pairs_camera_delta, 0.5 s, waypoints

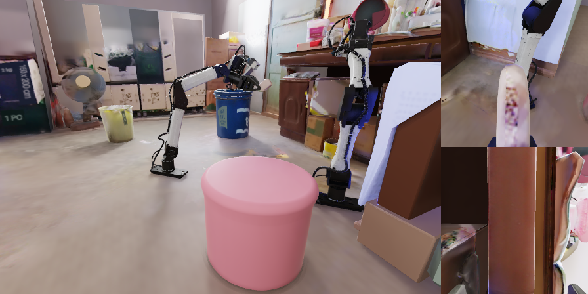R 648 -421 979, 70 -23 67, 0 -95 -32, 74. L 185 -280 1039, 73 45 -51, -65 24 -72, 18. Camera 512, 0 -95 -32

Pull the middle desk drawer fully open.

R: position x=+37 y=-5 z=+36 rotation rx=-1.3 ry=+0.0 rz=+0.5 grip=-1 | L: position x=+0 y=+0 z=+0 rotation rx=+0.1 ry=+0.1 rz=-0.1 grip=-18
